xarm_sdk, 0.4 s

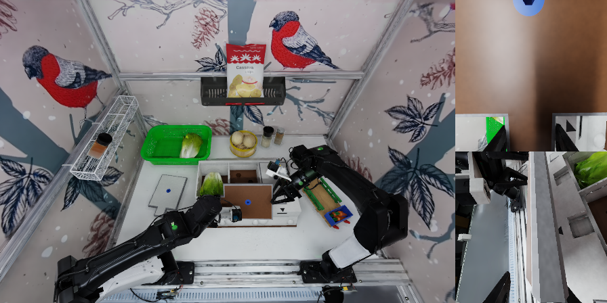R 208 -94 229, -33 75 -56, 79 -10 -60, 43. L 204 113 204, 71 -35 -62, -66 -2 -75, 46. Camera -113 78 878, 65 -1 -76, -1 -100 0
right.set_servo_cartesian([207.6, -94.5, 228.7, -133.1, -34.3, 51.7])
right.set_gripper_position(393)
left.set_servo_cartesian([204.0, 112.6, 203.6, -129.4, -14.1, -104.9])
left.set_gripper_position(418)

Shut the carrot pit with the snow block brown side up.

right.set_servo_cartesian([237.5, -181.9, 242.1, -153.5, -28.2, 44.8])
right.set_gripper_position(392)
left.set_servo_cartesian([214.8, 98.7, 206.3, -142.0, -24.7, -79.8])
left.set_gripper_position(0)
